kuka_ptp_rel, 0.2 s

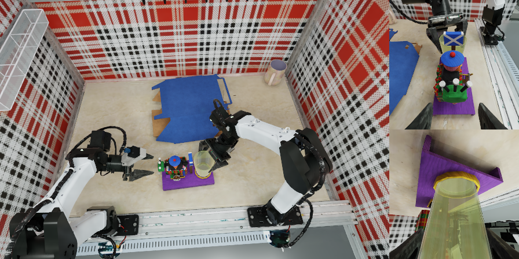R joints 32 97 64 -54 -40 92, 198 -56 103, -31 56 -77, -87 -50 -2, 76. L joints -2 66 37 -50 66 77, 177 146 164, 5 -92 -40, -100 -6 1, 57. Camera -111 3 874, 51 -3 -86, -6 -100 0

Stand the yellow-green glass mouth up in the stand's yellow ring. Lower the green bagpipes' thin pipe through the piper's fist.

R: PTP_REL {A1 -0.06, A2 -0.26, A3 0.24, A4 -0.55, A5 -0.30, A6 -0.13}
R: GRIP(94.4)
L: GRIP(58.4)
